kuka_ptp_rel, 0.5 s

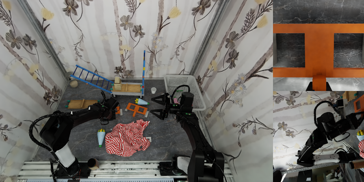R joints -6 69 44 0 -83 74, 271 -163 274, 20 98 -5, -18 -1 -98, 94. L joints -35 102 64 -37 -13 -42, 325 127 43, 34 4 -94, 13 -99 0, 14. Camera -123 -67 891, 63 0 -77, -1 -100 0

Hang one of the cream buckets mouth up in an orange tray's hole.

R: PTP_REL {A1 0.00, A2 0.00, A3 0.00, A4 0.05, A5 0.00, A6 0.00}
R: GRIP(95.1)
L: PTP_REL {A1 -1.37, A2 -4.93, A3 4.05, A4 -11.81, A5 -0.27, A6 -1.13}
L: GRIP(29.0)
